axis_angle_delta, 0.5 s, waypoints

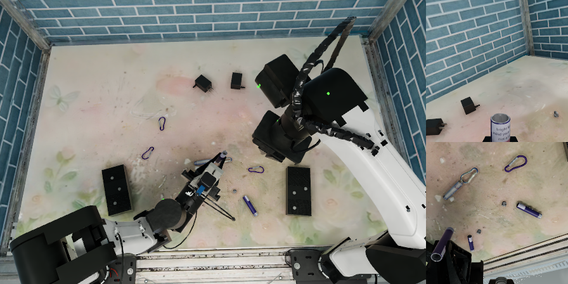R 243 -126 238, -2 20 -98, -56 -82 -16, 7. L 251 -26 166, 79 -61 5, -59 -78 -21, 12. Camera 52 -13 828, 35 0 -94, -3 -100 -2

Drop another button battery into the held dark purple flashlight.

right position: 1.8 8.4 -2.2; rotation: 0.79 0.48 -0.38 4.6; gripper: 0.0
left rotation: 0.86 0.51 -0.01 0.1; gripper: 0.0
